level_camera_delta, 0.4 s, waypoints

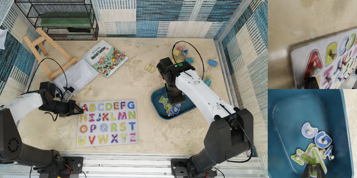R 191 690 247, 26 97 -3, 17 -7 -98, 8. L -281 773 207, 64 77 2, 77 -64 5, 0. Camera 791, -1 92 40, 100 1 0

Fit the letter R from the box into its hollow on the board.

R470467487504440499493 L492513494496500507500
